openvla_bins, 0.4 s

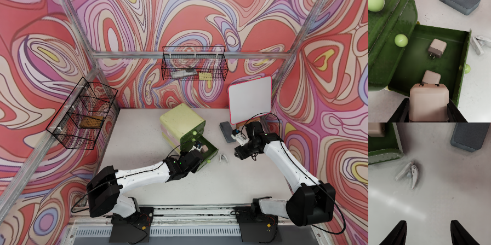R 307 164 829, -11 39 92, 88 -40 28, 51. L 47 186 812, 30 -8 95, 84 49 -22, 41. Camera 883, 0 -64 -77

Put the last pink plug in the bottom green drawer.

142 132 117 143 143 161 133 136 108 163 113 109 142 77
